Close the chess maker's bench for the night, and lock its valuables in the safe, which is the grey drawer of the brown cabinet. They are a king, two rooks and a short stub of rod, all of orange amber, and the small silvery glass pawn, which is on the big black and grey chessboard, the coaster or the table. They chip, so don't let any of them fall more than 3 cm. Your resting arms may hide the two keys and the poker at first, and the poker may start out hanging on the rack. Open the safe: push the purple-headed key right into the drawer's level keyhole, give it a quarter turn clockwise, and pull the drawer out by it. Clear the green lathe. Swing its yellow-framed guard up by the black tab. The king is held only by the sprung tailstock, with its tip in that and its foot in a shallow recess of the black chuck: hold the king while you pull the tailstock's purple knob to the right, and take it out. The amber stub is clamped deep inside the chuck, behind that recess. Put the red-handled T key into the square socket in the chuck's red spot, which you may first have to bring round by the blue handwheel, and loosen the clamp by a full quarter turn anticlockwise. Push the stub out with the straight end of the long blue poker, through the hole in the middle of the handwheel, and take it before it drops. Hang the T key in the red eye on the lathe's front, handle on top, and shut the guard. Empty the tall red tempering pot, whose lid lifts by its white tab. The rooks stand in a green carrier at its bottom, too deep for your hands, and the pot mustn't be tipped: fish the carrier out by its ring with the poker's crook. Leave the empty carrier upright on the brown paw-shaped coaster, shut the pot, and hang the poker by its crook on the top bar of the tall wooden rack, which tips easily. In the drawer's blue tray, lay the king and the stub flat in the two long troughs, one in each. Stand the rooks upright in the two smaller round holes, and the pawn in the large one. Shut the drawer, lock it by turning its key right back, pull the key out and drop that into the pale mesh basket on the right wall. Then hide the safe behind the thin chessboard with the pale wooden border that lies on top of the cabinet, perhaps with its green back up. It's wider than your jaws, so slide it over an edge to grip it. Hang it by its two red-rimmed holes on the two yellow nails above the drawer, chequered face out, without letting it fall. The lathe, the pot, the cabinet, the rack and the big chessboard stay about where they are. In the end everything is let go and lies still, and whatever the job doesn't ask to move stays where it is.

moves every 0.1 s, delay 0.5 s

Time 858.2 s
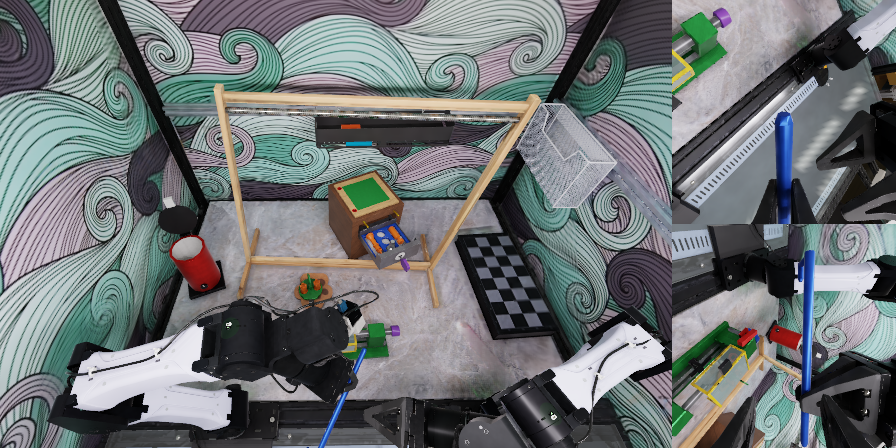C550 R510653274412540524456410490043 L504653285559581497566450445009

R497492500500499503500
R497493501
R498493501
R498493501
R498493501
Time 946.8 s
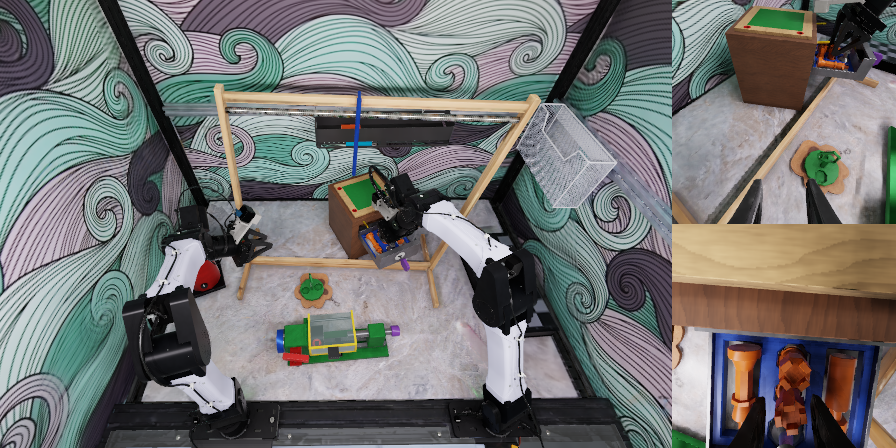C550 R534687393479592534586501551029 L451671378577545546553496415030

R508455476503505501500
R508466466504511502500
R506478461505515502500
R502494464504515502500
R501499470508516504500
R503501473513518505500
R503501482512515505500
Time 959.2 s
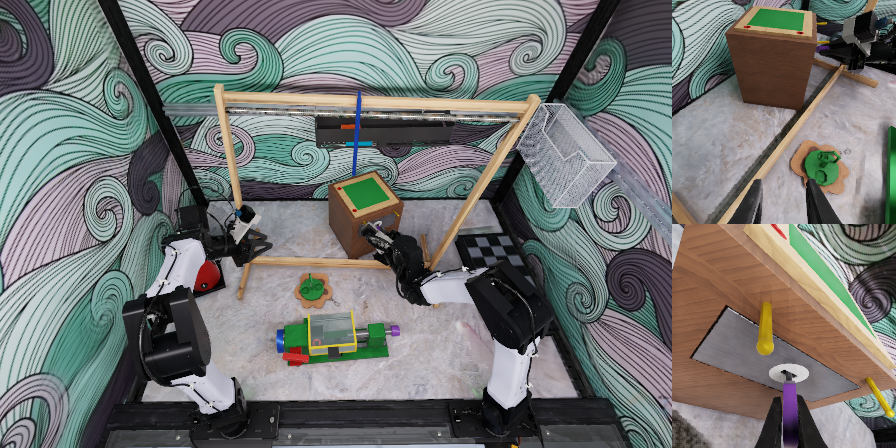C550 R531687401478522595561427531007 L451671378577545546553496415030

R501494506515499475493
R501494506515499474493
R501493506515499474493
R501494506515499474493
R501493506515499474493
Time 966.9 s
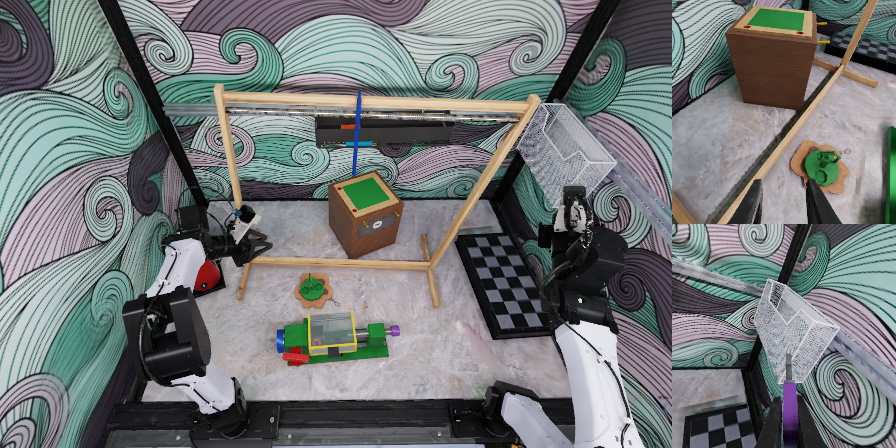C550 R622621365540500592586464463007 L451671378577545546553496415030

R510493520498499510493
R510495518498499509493
R509494518498499508493
R508497517498499507493
R506499514497499506493
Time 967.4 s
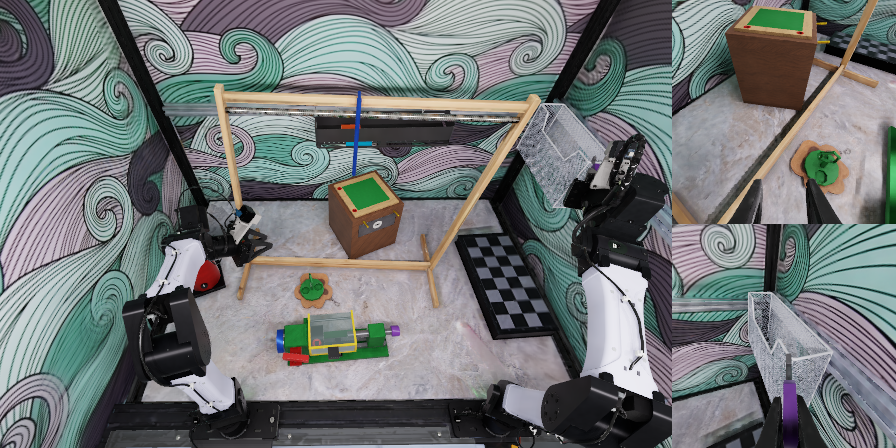C550 R635610379541508591591487461007 L451671378577545546553496415030

R505500512498499505493
R505500511498499504493
R505501510498499503493
R505500511498499503493
R505500511498499503493
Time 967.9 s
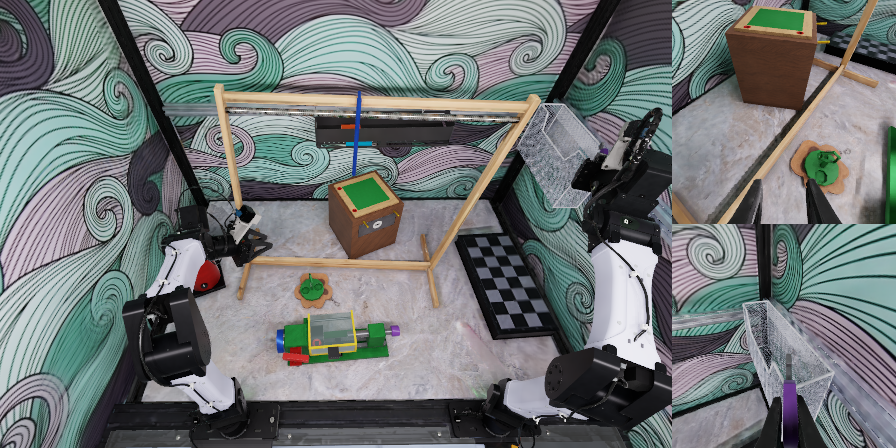C550 R639606385541511590591495459007 L451671378577545546553496415030

R504501509498499502493
R503503506498499502493
R502504505498499501493
R501503505
R501502505
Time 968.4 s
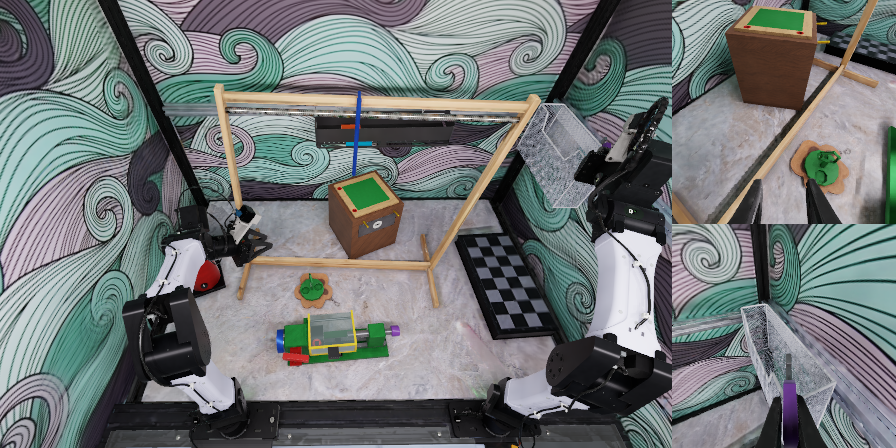C550 R641604388541513590591499458007 L451671378577545546553496415030

R501502505
R500503504
R500503503
R499501501
hold
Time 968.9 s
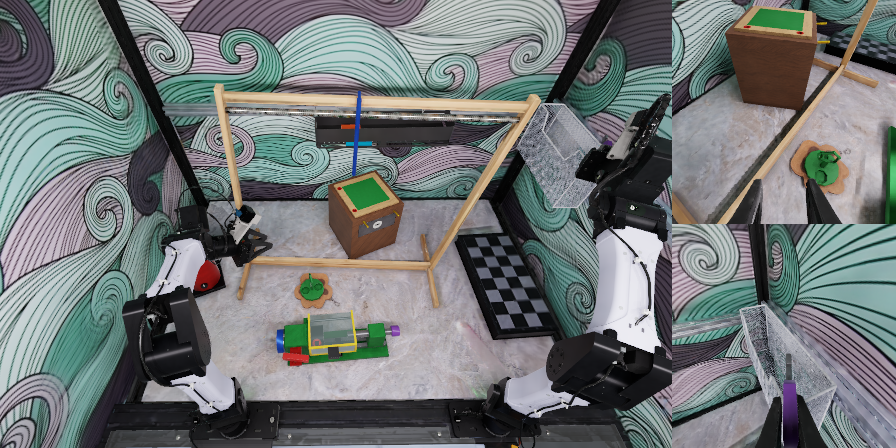C550 R641604389542513590591500458007 L451671378577545546553496415030

hold
hold
hold
hold
R504500511
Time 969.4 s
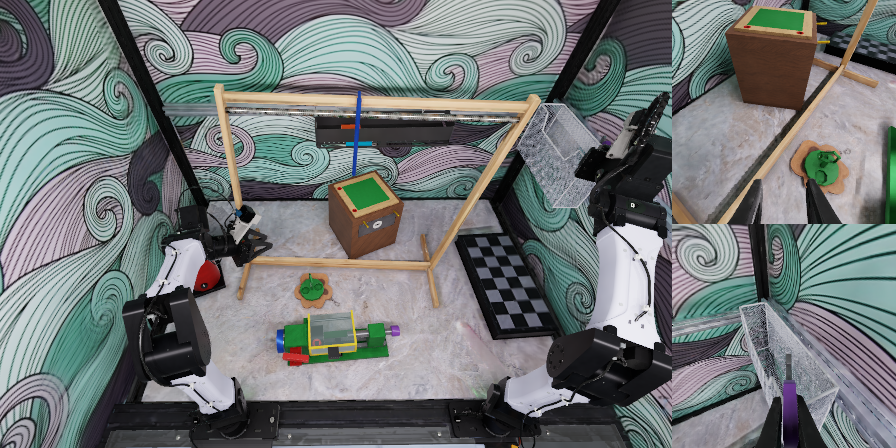C550 R642605390541515590591500459007 L451671378577545546553496415030

R508501521
R512504530
R513507533
R509504521
R507499518
R505495515
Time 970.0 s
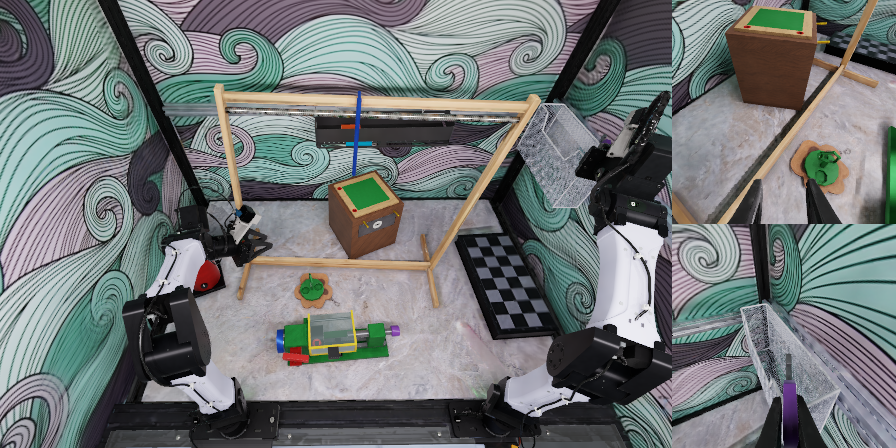C550 R642604391541514590591500459007 L451671378577545546553496415030

R506494517
R504500514
R503504513
R502502511
R501501511
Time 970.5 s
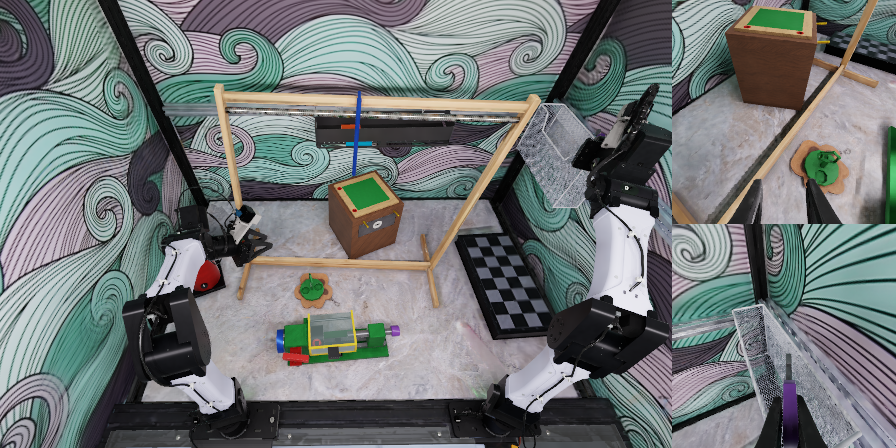C550 R647607401540516590591500459007 L451671378577545546553496415030

R501501511
R500503511
R500504511
R500505511
R499505508
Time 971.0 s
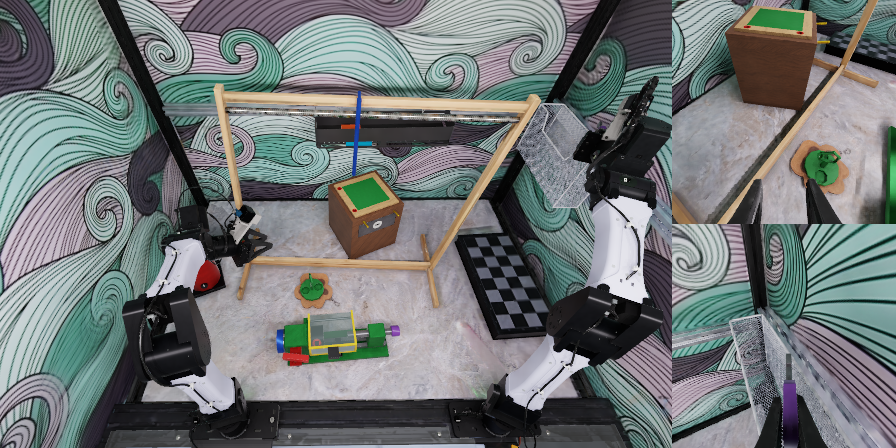C550 R650606407541514590591500459007 L451671378577545546553496415030

R498505506
R497504504
R496504503
R496504503
R496504503
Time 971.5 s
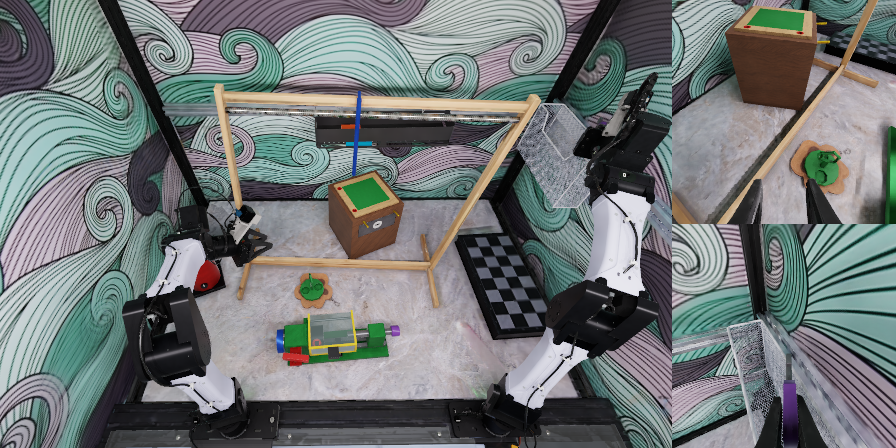C550 R651606409541514590591500459007 L451671378577545546553496415030

R497504503499500500535
R500504502499501500535
R502504501499501500524
R502504501
R501503501
R501503501
R501503501
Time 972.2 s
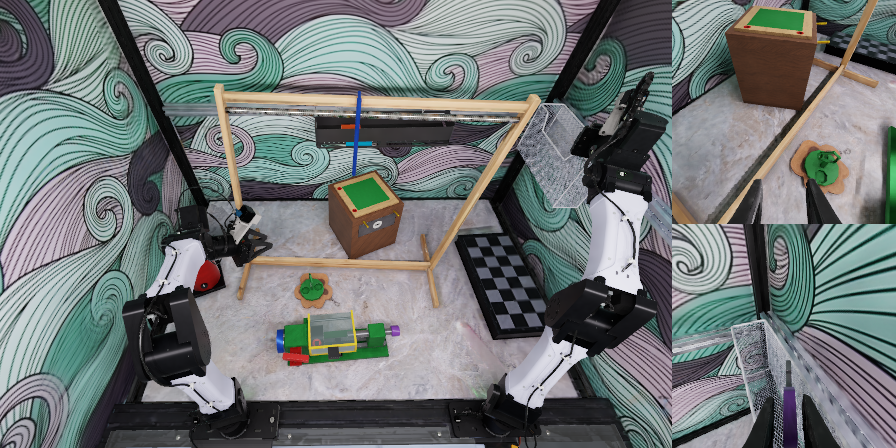C550 R650606410540514591592500460029 L451671378577545546553496415030

R500502500
hold
hold
hold
hold
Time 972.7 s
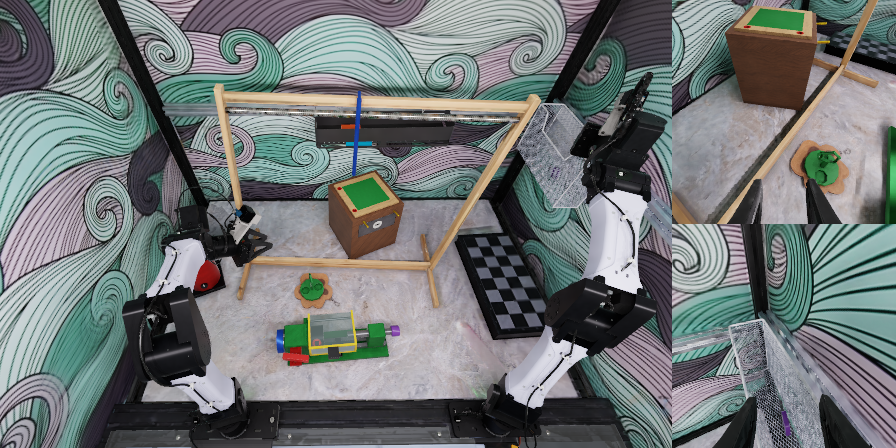C550 R650607411541514590591500459041 L451671378577545546553496415030

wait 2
R500498499
R500498499
R493496486 L509493493505503499500
R487495472 L519487486510507498500
R483490465 L524484482512508497500
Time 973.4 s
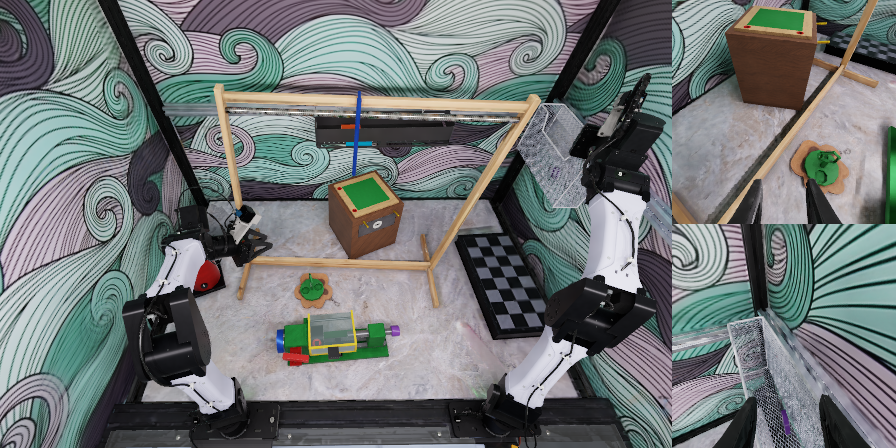C550 R650608411541515590591500459041 L451671378577545546553496415030

R478474458505499499500 L528475480516510496500
R474473457505498499500 L528471480519511496500
R475480462503497500500 L526474482517510496500
R470490468501493501500 L525475482516510496500
R465499472498490503500 L524476483516510496500
R459507473496487504500 L525476481515510496500
R466504480497489504500 L519480486512507497500
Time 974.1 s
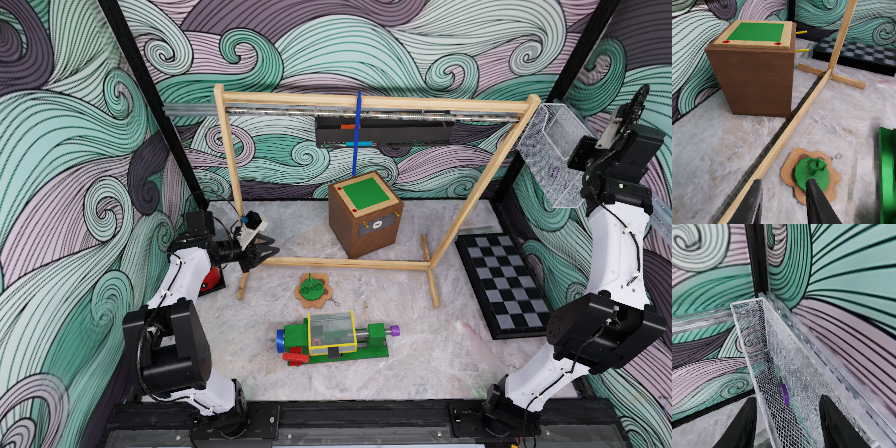C550 R646610401540519589591499459041 L458669373581540544547502412030

R465505480497488504500 L519480486512507497500
R462507479497487505500 L519480485512507497500
R457513476495485506500 L523480482513508496500
R464507480497487505500 L518482485511507497500
R462504480497487505460 L518481486512507497500
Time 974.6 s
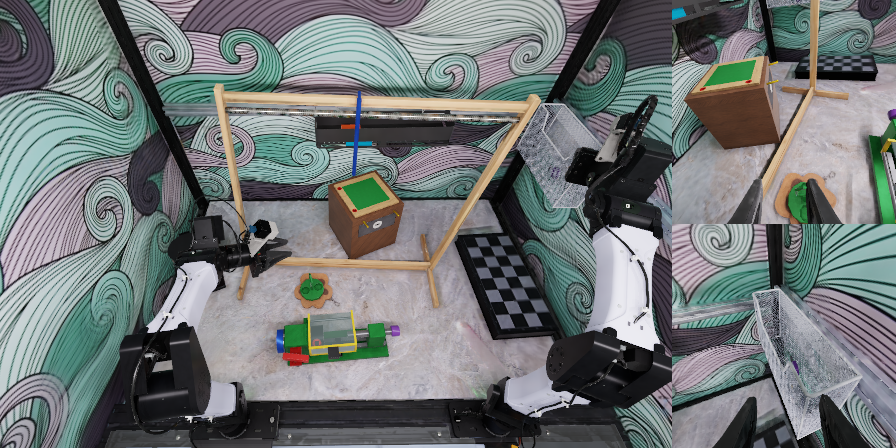C550 R635609389534521592594500465041 L467662366587530539536517408030

R459505481497487505460 L519480486513507496500
R452508479496485506481 L523480481514508496500
R462505482497488505500 L517481485511506497500
R462501483498489505500 L516478486512506497500
R459500484498489505500 L518479486513507497500
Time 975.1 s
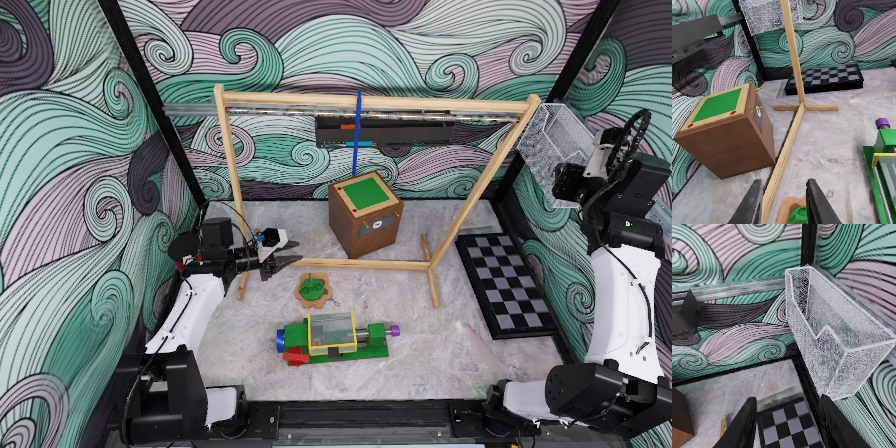C550 R623613382520526594597503478030 L475657361591522535528528408030

R452502483497488506500 L522479482514508497500
R463500485498490506500 L517483485511506497500
R465499482498491505500 L508487492508503498500
R464500481497491505500 L502492497504500498500
R456501478496489505500 L501495499
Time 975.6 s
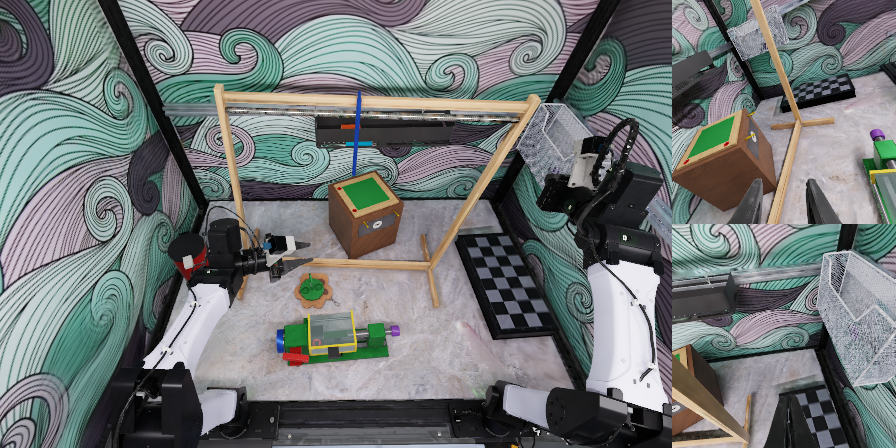C550 R608615377504531595600507493000 L483651354595515528520541411030

R468500481497492505500 L500496499
R470504484495491503500 L500496498
R467509487493489502500 L500497498
R462511488491487501500 L500497498
R462514493489486498500
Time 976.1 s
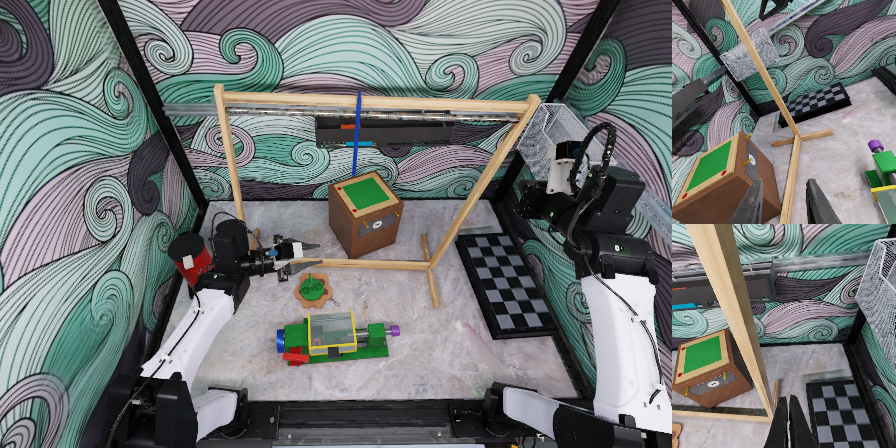C550 R593615372490533594599510507000 L488647351597511523516548413030

R464516498488485496500
R473513500490488496500
R474518501489487495500
R471519501488484494500
R475513499491486495500
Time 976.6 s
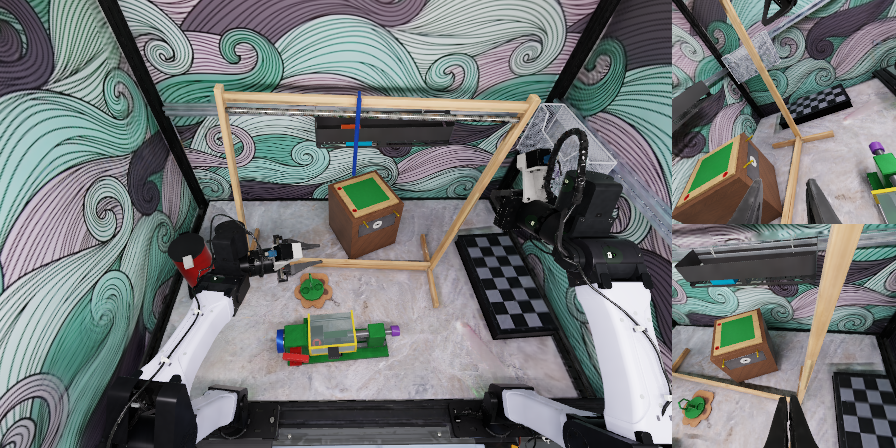C550 R577619367474541587597513522000 L488646351597510524516549414030

R474517499491485495500
R472520498490484495500
R473515498492485496500
R473518505493486496500
R475521510494488496500
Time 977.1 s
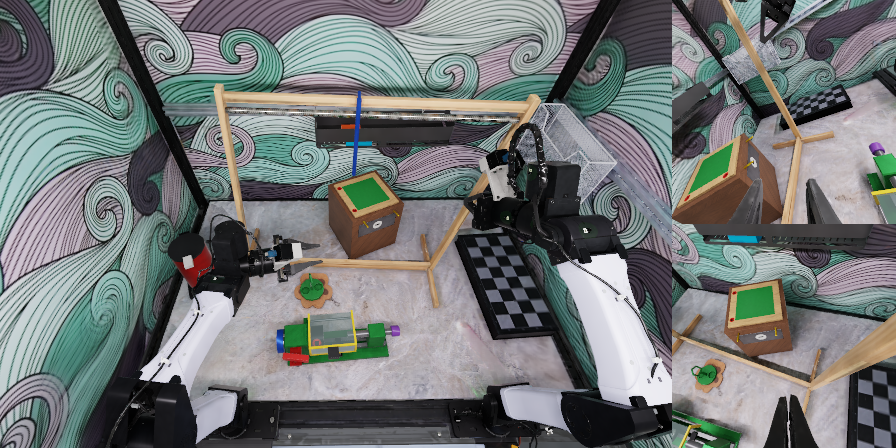C550 R566628371465557574593510536000 L488646351597509524516548414030

R474521516495488495500
R480513511497491497500
R485511517500494498500
R489508522504497499500
R488512532506498499500
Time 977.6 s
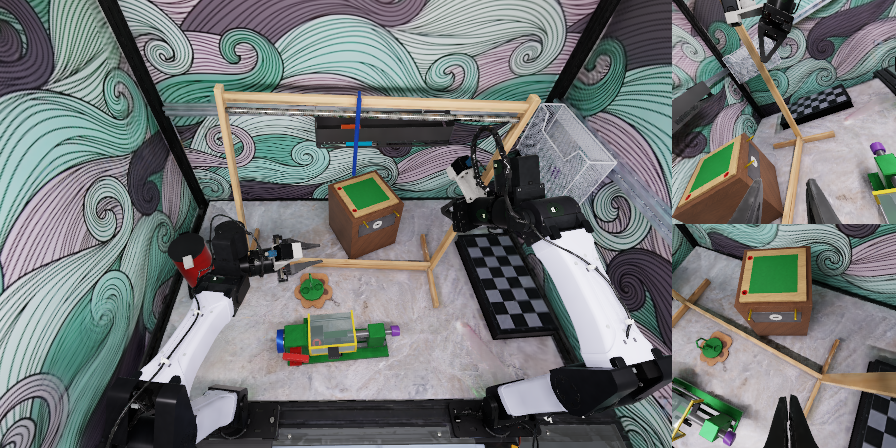C550 R558637373459567562587509548000 L488646351597510524517549414030

R490510528505499499500
R491513532505500498500
R492513535506501498500
R491514541507502497500
R493510533506501498500
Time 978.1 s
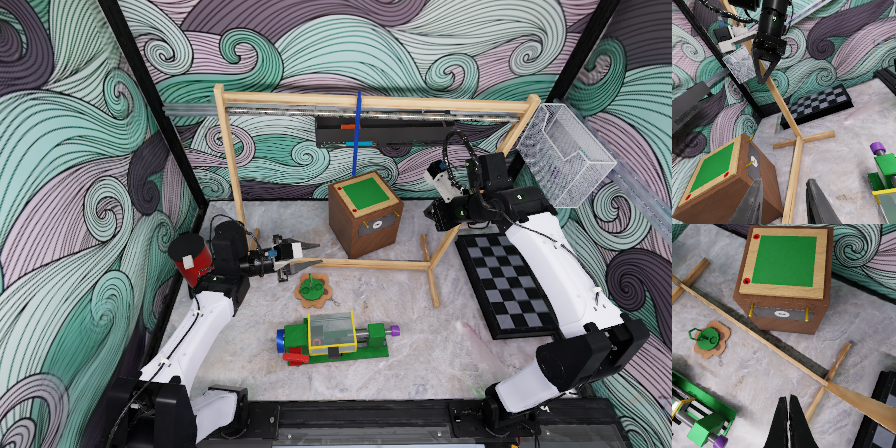C550 R551646381458571556583506555000 L488646351597510524517549414030

R494506535507502498500
R494500539509502498500
R492500546510502498500
R493498537508502499500
R492499536507501501500
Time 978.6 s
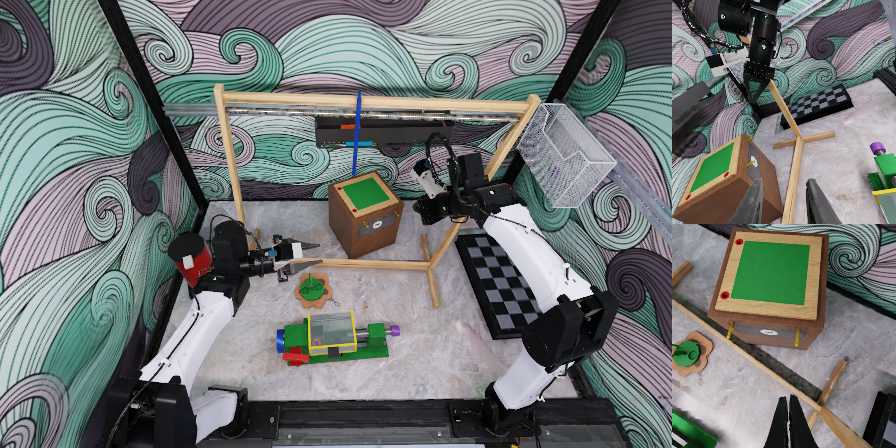C550 R548656393461572558584502554000 L488646351597510524517549414030

R492498538507501502500
R490497544508501503500
R492499537506501503500
R494500531504501504500
R496496527504501505500
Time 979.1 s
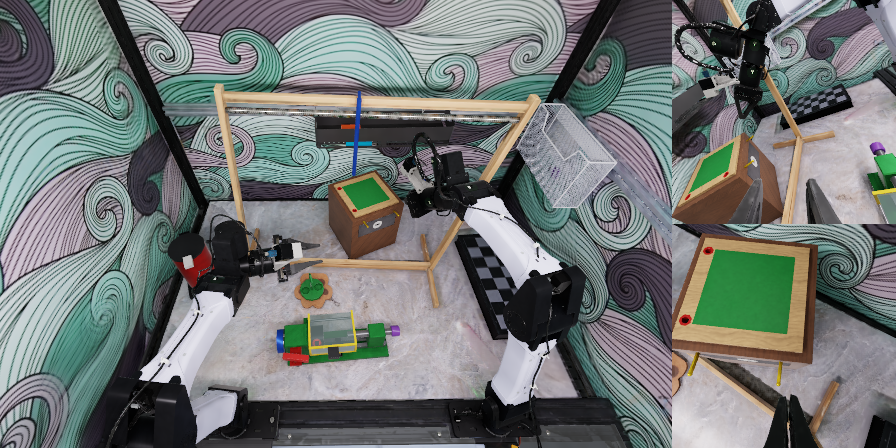C550 R546661405464571561585497553000 L488646351597510524517548414030

R497494526504501505500
R497495523503501505500
R497497519502501505500
R498497516502501505500
R498496514502501505500
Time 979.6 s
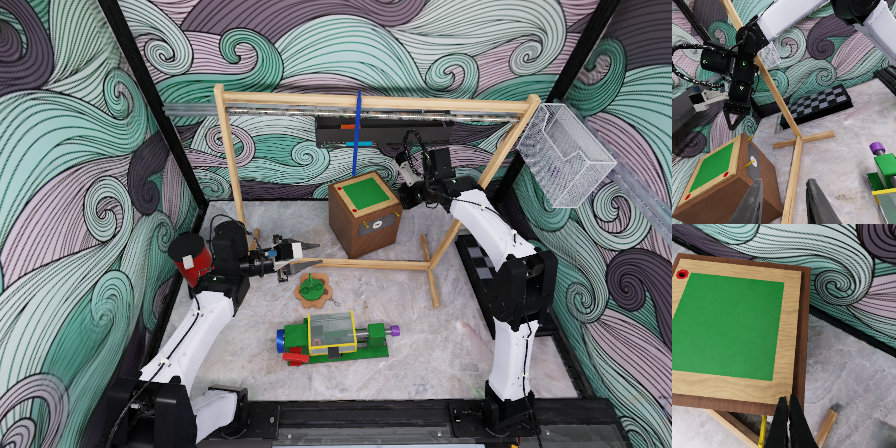C550 R543665419464567565585496552000 L488646351597510524517548414030

R499495514502500506500
R499494514502500506500
R499495514502500506500
R499495512502500505500
R499494509501500504500
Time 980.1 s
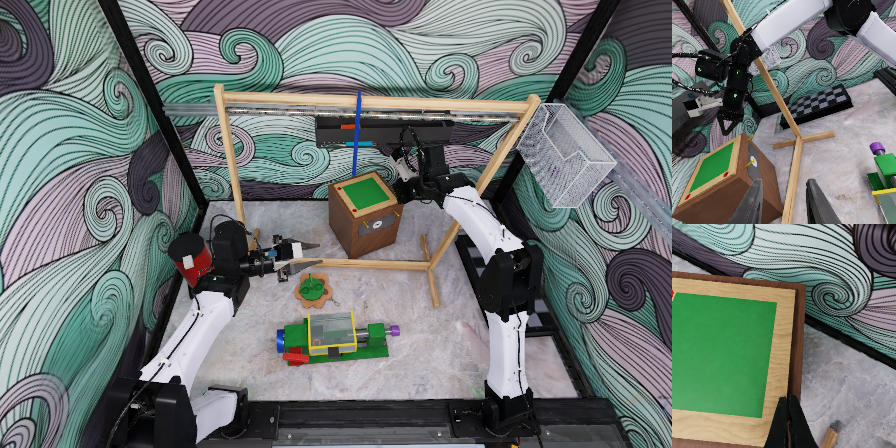C550 R541667424463566566586496552000 L488646351597510524517548414030

R499493506501500504500
R500493505501500504500
R500495503500500504500
R500495503500500504500
R501496503500500503500
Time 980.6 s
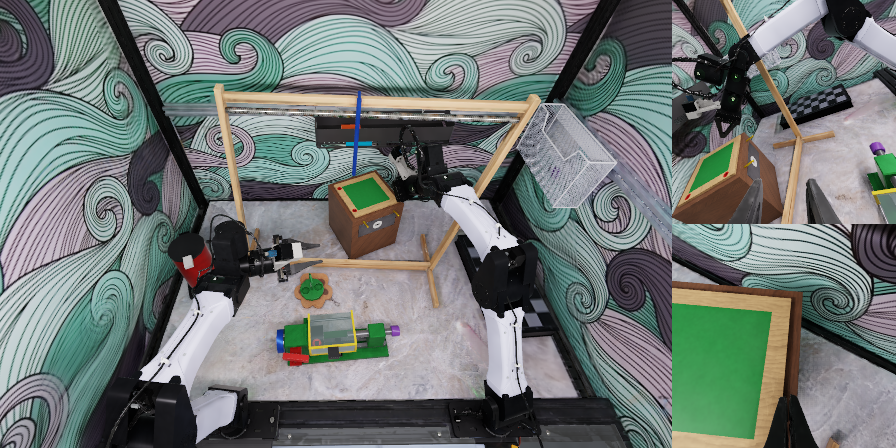C550 R540668428462564567586497551000 L488646351597510524517548414030

R501498502
hold
R499502500
R499502499
hold
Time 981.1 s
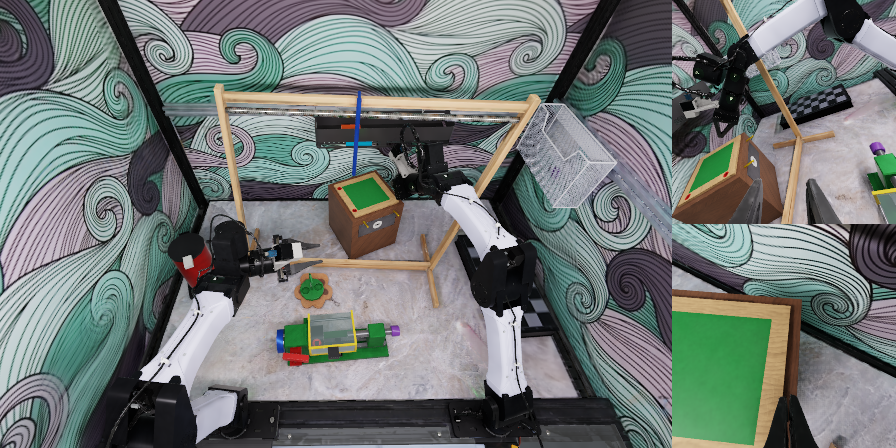C550 R540666429461563567586499551000 L488646351597510524517548414030

hold
hold
R501508500
R502516501
R502524502
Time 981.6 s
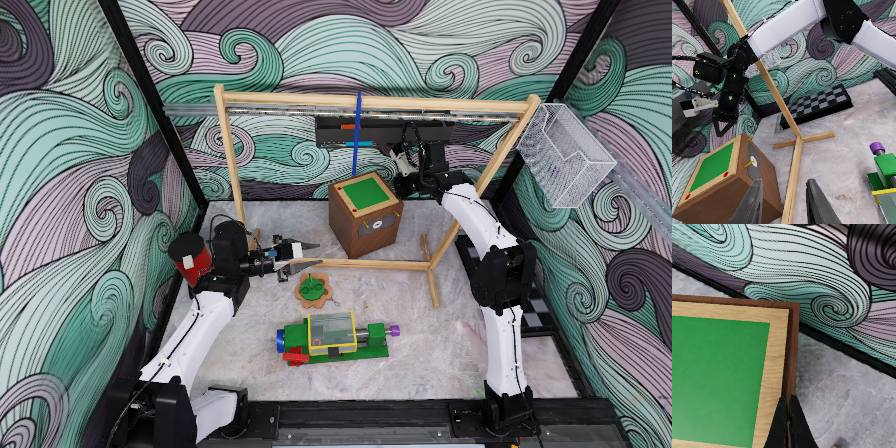C550 R540666429460562567586500551000 L488646351597510524517548414030

R502525502
R501511503503500500500
R501503503504500500500
R502503499
R503503497
R498503493
R493503491
R489503489
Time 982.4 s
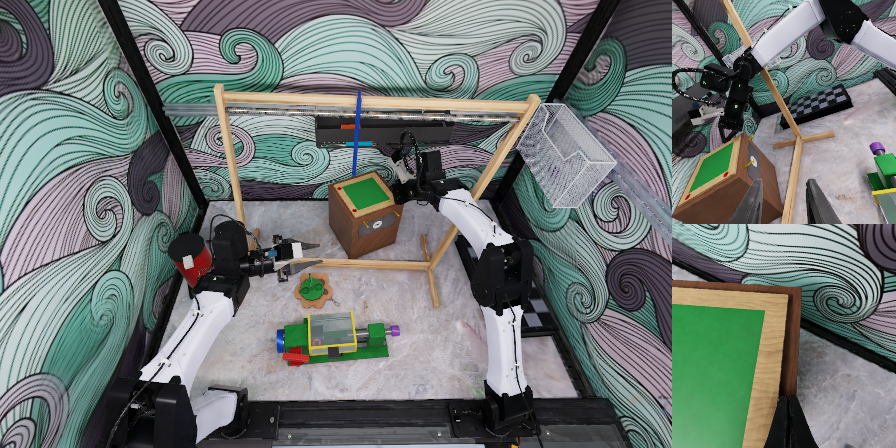C550 R540673430459562567586500552000 L488646351597510524517548414030

R486503487498501498500
R481503485497501498500
R478503484497501499500
R478503483497500499500
R481503483497500499500
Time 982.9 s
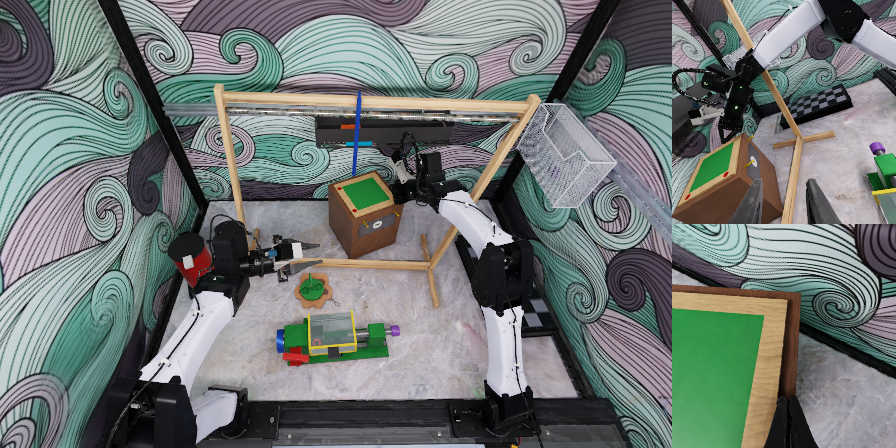C550 R540673431459560569586500551000 L488646351597510524517548414030

R484503485
R489503487
R489503487
R489503487
R487503486497499499500
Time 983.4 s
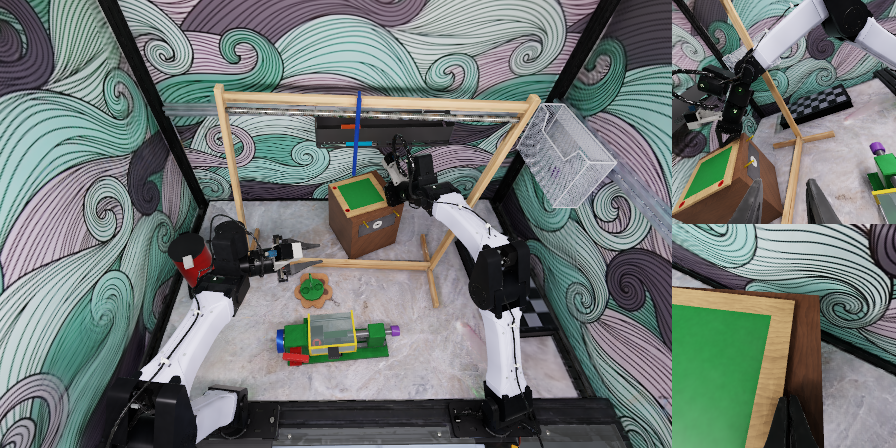C550 R535673429460560569586499550000 L488646351597510524517548414030

R485503485497499499500
R488503486497499499500
R491503487
R494503489497499499500
R494503489497499499500
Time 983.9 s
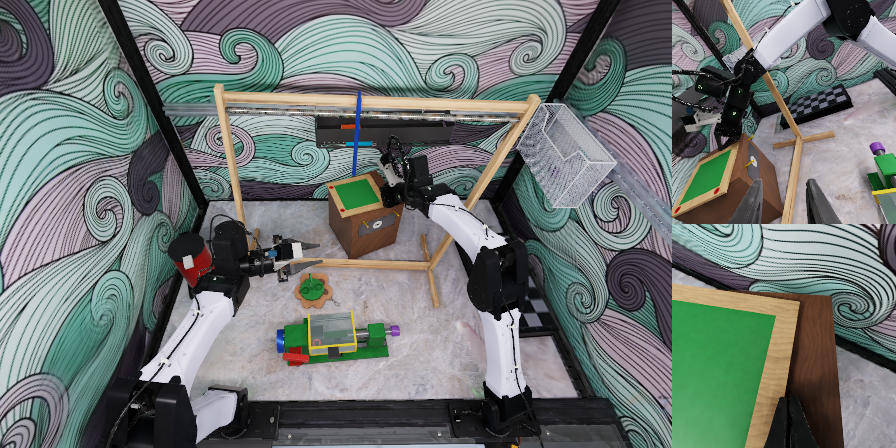C550 R532673428461560570587499550000 L488646351597510524517548414030

R494503489497499499500
R495503490
R496503492
R499503496
R501503498
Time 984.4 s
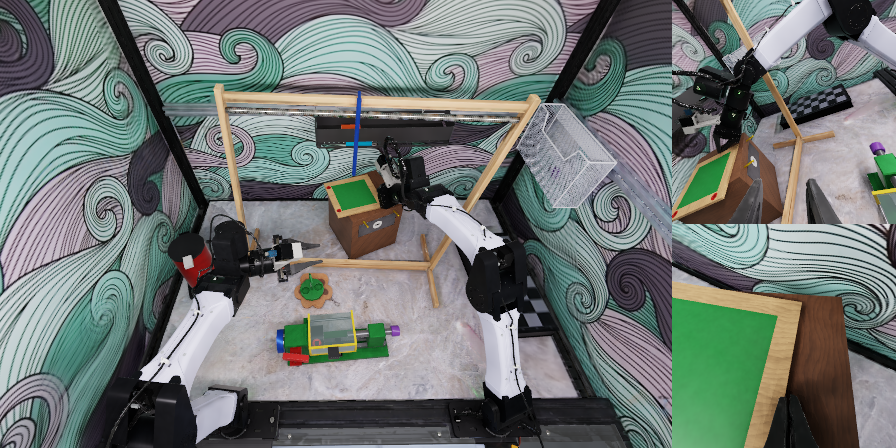C550 R530673427461560569587499550000 L488646351597510524517548414030

R502503499
R501503499
R501503499
R501503499
R501503499
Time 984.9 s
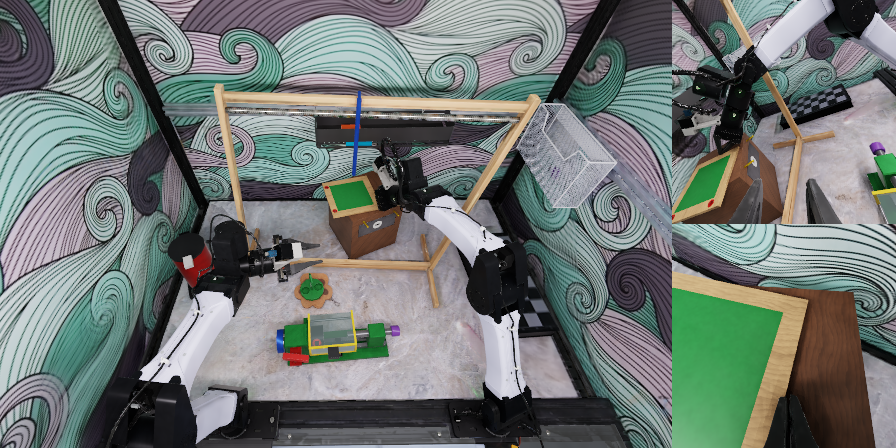C550 R528673424460562568586499551000 L488646351597510524517548414030

R501503499
R501503499
R501502500
R501503500
R501503500
R501502500
R506498503 L500487494500499496500
R512494505 L499473487500498493500
R513492507 L499469485501498492500
R517481509 L499459483501497489500
R521470513 L499456483499497487500
R523464508505501500500 L499468489497497489500
R522464501507500500500 L499478496498498493500
R519473488506499500500 L499491503497498496500
R518467479508499501500 L499498506496498498500
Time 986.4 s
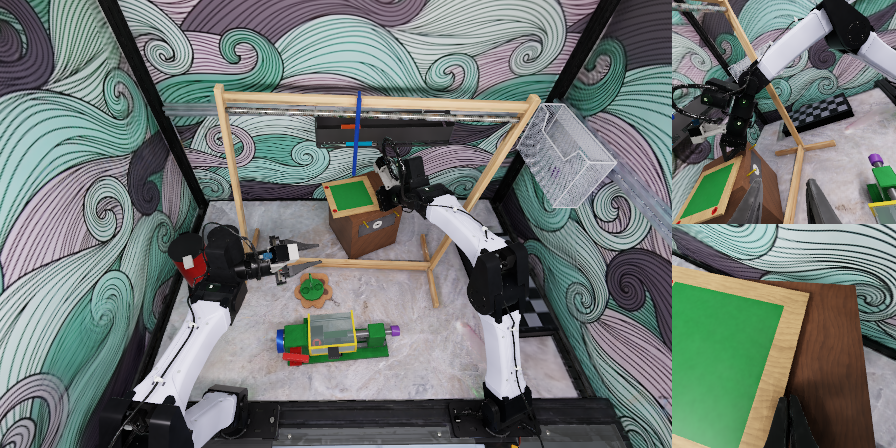C550 R529673423460564565586501551000 L488640346597504525520549415030

R517458477512499502500 L499499506497498498500
R516453479514499503500 L499500506498498499500
R515449485515500505500 L499500505
R513449488515500507500 L499500504
R504441502514501513500 L500500502
